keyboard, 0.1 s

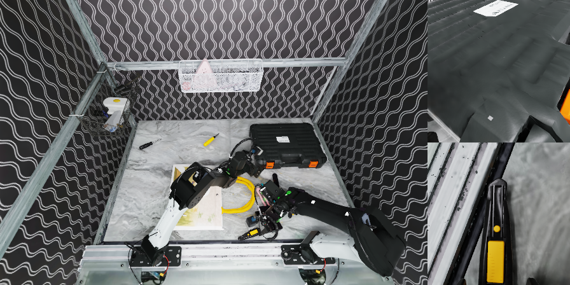R 170 867 214, -45 85 -27, -36 11 93, 44. L 209 844 540, 76 33 56, 59 0 -80, 92. Camera 902, -2 79 61, 100 2 0

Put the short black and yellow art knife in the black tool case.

R> f3
